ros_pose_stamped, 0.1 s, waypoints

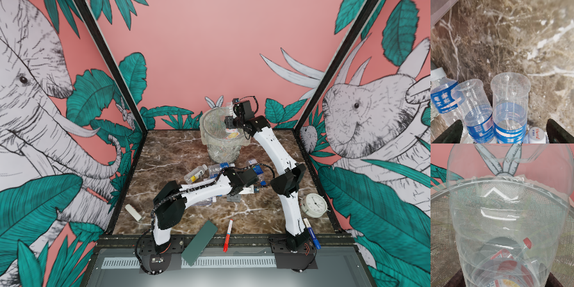R 542 -34 298, 76 27 -59, 26 -96 -10, 63. L 232 -38 110, 35 -7 -94, -93 8 -35, 80. Camera -101 61 890, 63 -1 -78, -1 -100 0
right_pose: {position: {x: 0.5423, y: -0.0340, z: 0.2977}, orientation: {x: -0.888, y: -0.095, z: -0.438, w: 0.104}}
right_gripper: {position: 0.0632}
left_pose: {position: {x: 0.2315, y: -0.0376, z: 0.1100}, orientation: {x: -0.663, y: 0.727, z: -0.145, w: 0.106}}
left_gripper: {position: 0.0802}

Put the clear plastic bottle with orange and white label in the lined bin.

right_pose: {position: {x: 0.5471, y: -0.0340, z: 0.3158}, orientation: {x: -0.872, y: -0.092, z: -0.469, w: 0.109}}
right_gripper: {position: 0.0572}
left_pose: {position: {x: 0.2334, y: -0.0267, z: 0.1020}, orientation: {x: -0.666, y: 0.723, z: -0.132, w: 0.126}}
left_gripper: {position: 0.0814}
